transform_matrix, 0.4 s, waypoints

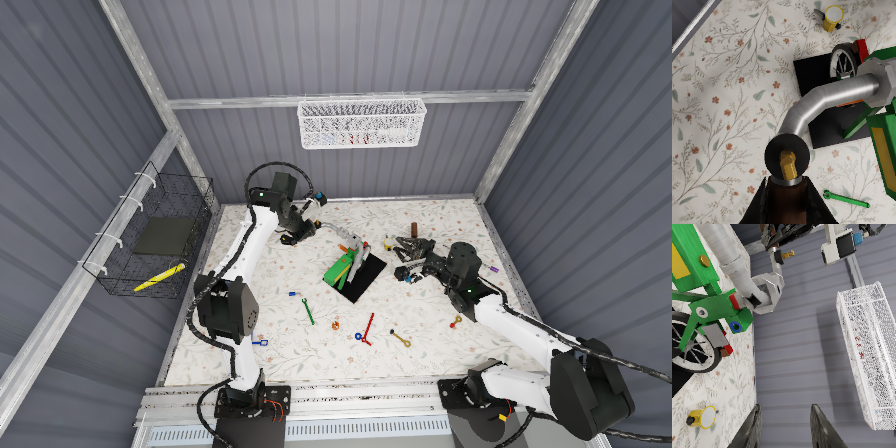R 342 -113 239, 71 69 -13, 28 -10 95, 34. L 418 145 218, 31 -40 -86, -81 -59 -2, 23. Camera -118 74 898, 64 -1 -77, -3 -100 -1
right matrix: -0.649 0.279 0.708 0.342 0.712 -0.103 0.694 -0.113 0.267 0.955 -0.132 0.239; gripper: 0.034
left matrix: 0.498 -0.810 0.310 0.418 -0.702 -0.587 -0.405 0.145 0.509 -0.016 -0.860 0.218; gripper: 0.023

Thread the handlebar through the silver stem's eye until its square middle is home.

right matrix: -0.648 0.281 0.708 0.341 0.713 -0.103 0.694 -0.113 0.268 0.954 -0.133 0.239
left matrix: 0.496 -0.819 0.288 0.414 -0.706 -0.574 -0.415 0.143 0.505 0.003 -0.863 0.215; gripper: 0.000
